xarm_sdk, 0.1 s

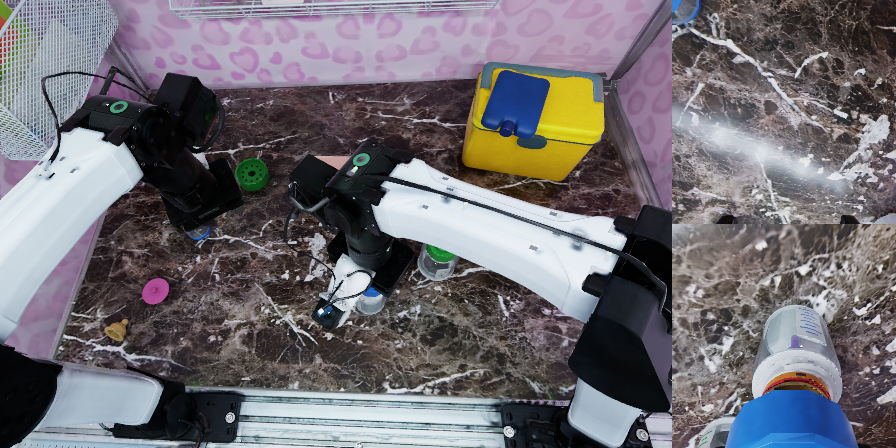R 203 -9 130, -3 -3 -100, 56 83 -4, 52. L 288 224 174, 15 -4 -99, 45 -89 10, 44. Camera -4 -8 699, 46 9 -88, 4 -100 -8
right.set_servo_cartesian([202.5, -8.9, 130.4, -177.9, -0.4, 146.0])
right.set_gripper_position(479)
left.set_servo_cartesian([287.9, 224.0, 174.1, 174.0, -6.4, 27.8])
left.set_gripper_position(407)

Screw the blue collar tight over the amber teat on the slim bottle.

right.set_servo_cartesian([204.4, -8.0, 131.6, -178.9, -0.3, 146.3])
right.set_gripper_position(100)
left.set_servo_cartesian([287.8, 223.9, 174.0, 174.0, -6.4, 27.8])
left.set_gripper_position(417)
